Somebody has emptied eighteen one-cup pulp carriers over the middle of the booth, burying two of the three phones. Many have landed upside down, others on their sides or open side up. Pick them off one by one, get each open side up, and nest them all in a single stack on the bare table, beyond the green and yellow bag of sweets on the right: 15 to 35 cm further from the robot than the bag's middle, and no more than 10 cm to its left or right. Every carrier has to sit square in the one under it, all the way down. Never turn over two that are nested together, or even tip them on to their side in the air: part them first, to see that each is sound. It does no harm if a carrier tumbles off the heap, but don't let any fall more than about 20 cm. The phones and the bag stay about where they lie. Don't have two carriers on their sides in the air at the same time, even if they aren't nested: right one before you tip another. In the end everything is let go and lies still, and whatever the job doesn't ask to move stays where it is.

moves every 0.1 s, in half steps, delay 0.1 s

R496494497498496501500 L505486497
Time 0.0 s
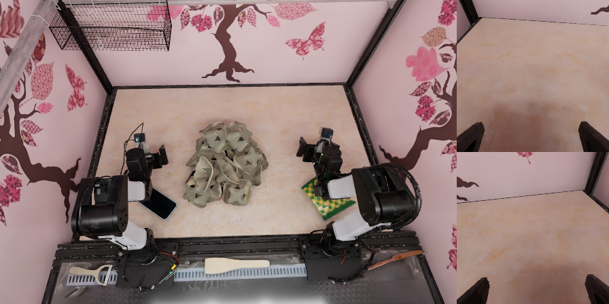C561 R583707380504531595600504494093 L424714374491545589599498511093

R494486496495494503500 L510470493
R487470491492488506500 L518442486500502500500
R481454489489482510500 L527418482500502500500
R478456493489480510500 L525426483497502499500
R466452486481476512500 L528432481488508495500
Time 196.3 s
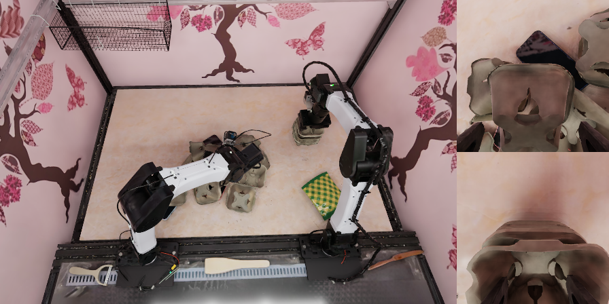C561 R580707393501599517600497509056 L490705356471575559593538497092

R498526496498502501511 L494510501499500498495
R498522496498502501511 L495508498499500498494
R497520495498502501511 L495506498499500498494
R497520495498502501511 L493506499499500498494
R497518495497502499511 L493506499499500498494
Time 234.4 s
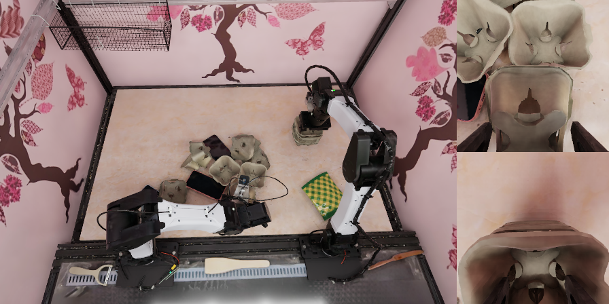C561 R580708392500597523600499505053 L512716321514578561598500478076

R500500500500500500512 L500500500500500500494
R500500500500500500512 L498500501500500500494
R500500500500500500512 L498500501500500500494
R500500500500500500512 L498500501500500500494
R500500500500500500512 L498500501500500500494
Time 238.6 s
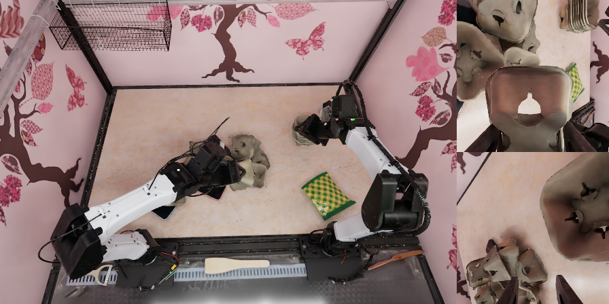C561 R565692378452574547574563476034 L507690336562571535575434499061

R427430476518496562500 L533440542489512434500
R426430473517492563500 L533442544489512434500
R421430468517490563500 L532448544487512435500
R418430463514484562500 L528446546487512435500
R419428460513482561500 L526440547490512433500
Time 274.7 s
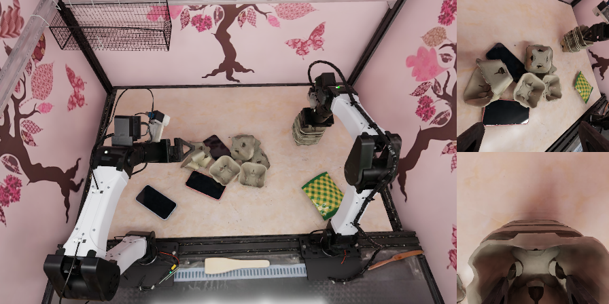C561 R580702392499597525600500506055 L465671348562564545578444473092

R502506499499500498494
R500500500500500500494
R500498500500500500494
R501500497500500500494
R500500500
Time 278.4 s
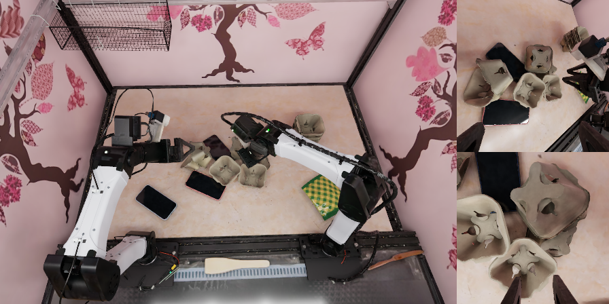C561 R519698354492595530580488558029 L465671348562564545578444473092

R454516476504492498500
R461510484506494499500
R461508484506494499500
R457504482507492501500
R462498488507494501500
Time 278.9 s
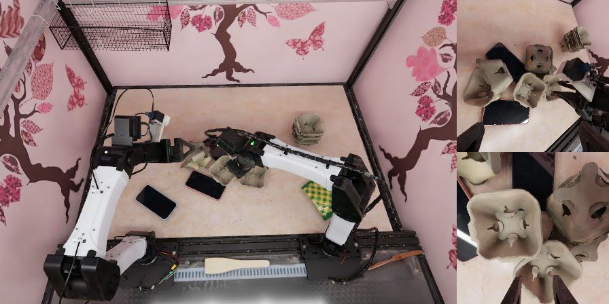C561 R510702347492595530574485566029 L465671348562564545578444473092

R470494498506498504500
R473492500506498504500
R472488503506500504500
R471486501506498504500
R470488499506498504500
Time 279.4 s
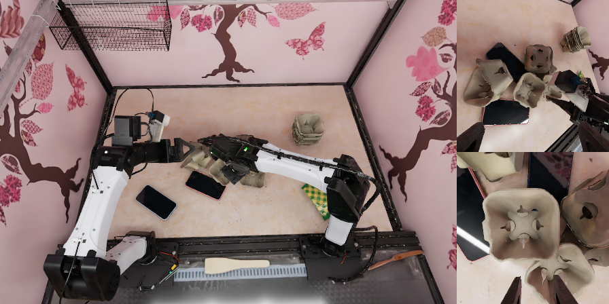C561 R506704344492595531570484569029 L465671348562564545578444473092

R474490498506498504500
R478488500506500504500
R480486506506500504500
R484484508505502504500
R487484509505502506500
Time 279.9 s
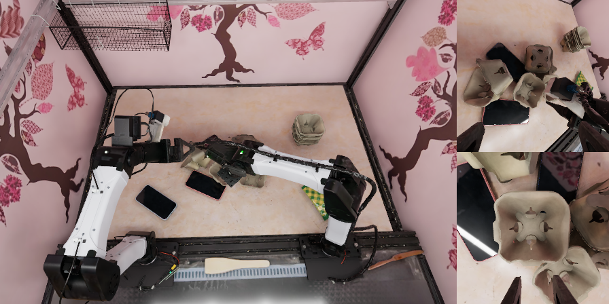C561 R503704343491595531568483571029 L465671348562564545578444473092

R488486508505502504500
R488486508505502504500
R490486507505502504500
R494490505
R496496502
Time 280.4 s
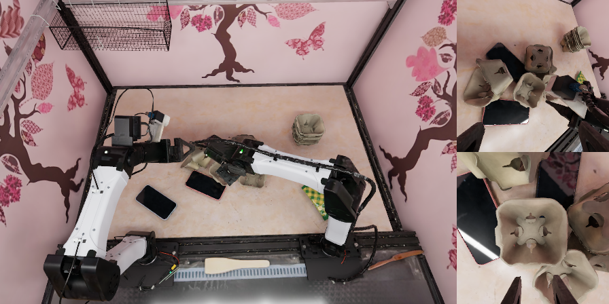C561 R502703344490594533569483570029 L465671348562564545578444473092

hold
hold
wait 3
R497508504
R493518508501500502500
R487544518500498504500
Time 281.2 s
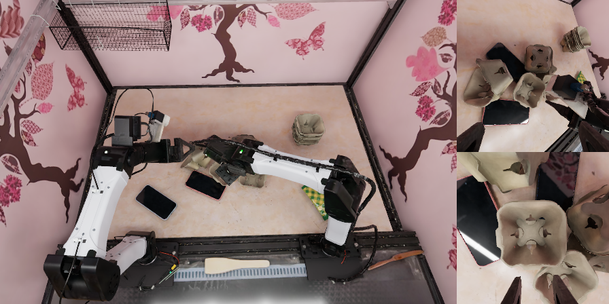C561 R501702344489594533570483570029 L465671348562564545578444473092

R485564523501498506500
R491564518
R495564516
R495552516
R497552515
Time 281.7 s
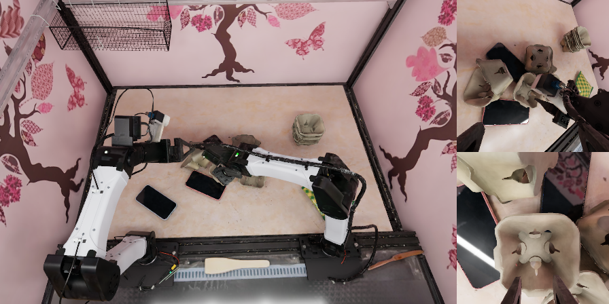C561 R498710347486593535570484569029 L465671348562564545578444473092

R503550510
R504546507
R506540504496496500500
R507538501496496500500
R509538500495496498500
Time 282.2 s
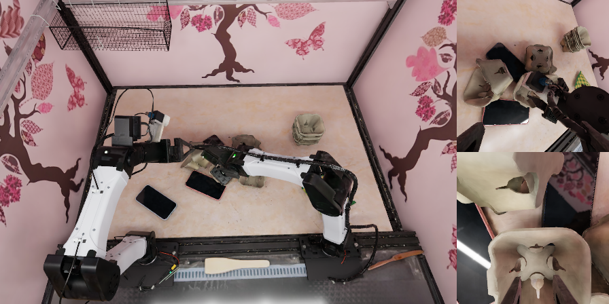C561 R496716350485592537570484569029 L465671348562564545578444473092

R509536500494496496500
R508536498494496496500
R510536497492498497500
R510530497493498499515
R511526495493498499515
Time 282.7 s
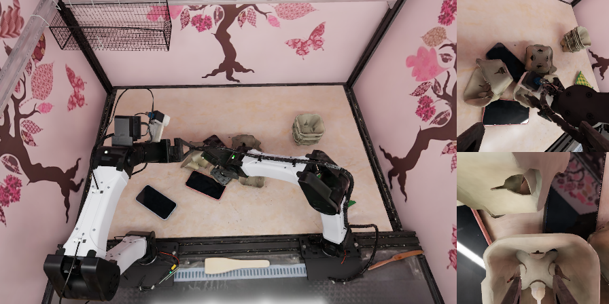C561 R495719351485592537570484569032 L465671348562564545578444473092

R512524494494498496508
R514522493494496496500
R514522493494496496500
R514522493494498496500
R512518494494498496500
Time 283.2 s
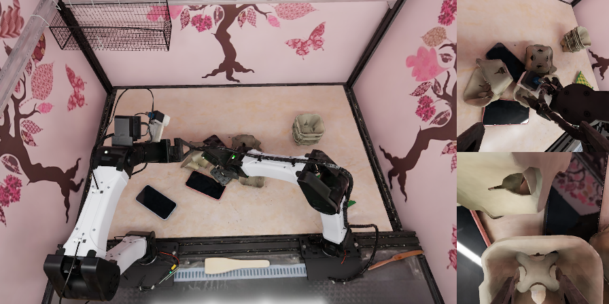C561 R496720351485592536570484570043 L465671348562564545578444473092

R506512495
R503506496497498499524
R503504496497500499524
R502502499500500500513
R502502499500500500511
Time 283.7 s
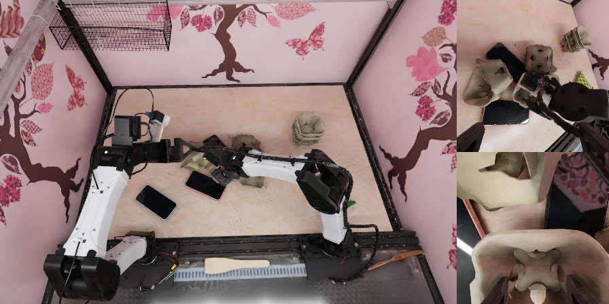C561 R497721350485593534569485571055 L465671348562564545578444473092

R502502499500500500511
R502502499500500500511
R502502499500500500510
R502502499500500500511
R502502499500500500510
R502502499500500500511
R502492499500500500510
R501482497500500500510
R502452499500502500510
R504424498498502501510
R514386502499510503510
R528358506500518504506
R550340515500526509500
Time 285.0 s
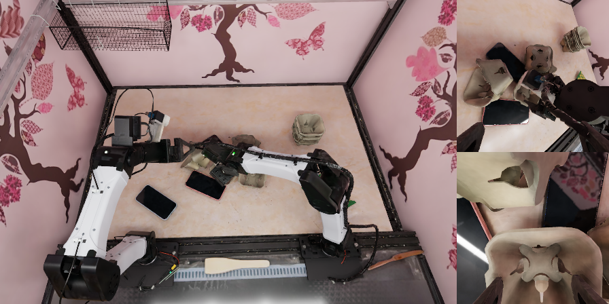C561 R497715351487594532570485570066 L465671348562564545578444473092

R566334520499534512500
R593352524497538511500
R607370524494538510500
R606400518495534507500
R597416514495530507500
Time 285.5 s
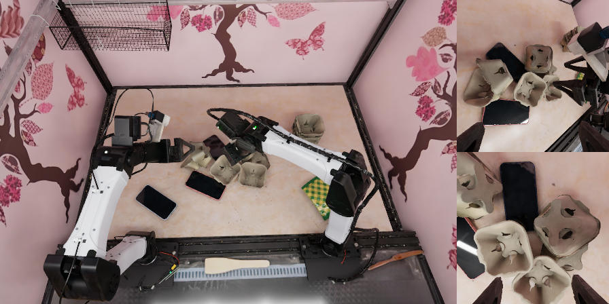C561 R511691358488593534583490554066 L465671348562564545578444473092

R586426510497526508500
R556438505500516509500
R558442508501516511500
R565442512501518511500
R576442517501520511500
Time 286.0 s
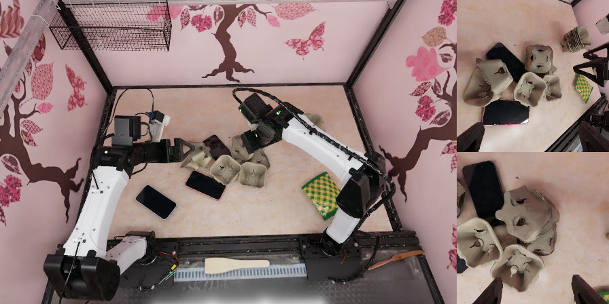C561 R525685362492595532591494542066 L465671348562564545578444473092

R560448512505516509500
R559452510505514509500
R562456511505514509500
R575460515503516510500
R563466508504514507500
